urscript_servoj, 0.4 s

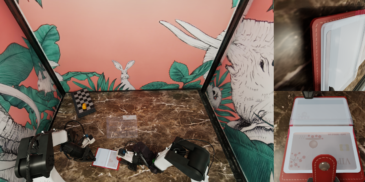R joints 55 111 35 40 -21 -14, 195 75 18, 15 83 -53, 98 -18 -1, 21. L joints 11 101 46 -55 37 29, 203 241 22, -16 -65 -74, -12 -73 67, 16. Camera -91 -18 893, 69 0 -73, -2 -100 -2
servoj([0.9586, 1.9298, 0.6190, 0.7039, -0.3712, -0.2383]) # right
rq_move(197) # right
servoj([0.1989, 1.7665, 0.7998, -0.9659, 0.6503, 0.5084]) # left
rq_move(211) # left

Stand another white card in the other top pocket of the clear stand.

servoj([0.9580, 1.9296, 0.6188, 0.7041, -0.3698, -0.2354]) # right
rq_move(226) # right
servoj([0.1498, 1.6861, 0.8066, -0.9995, 0.7172, 0.4461]) # left
rq_move(212) # left
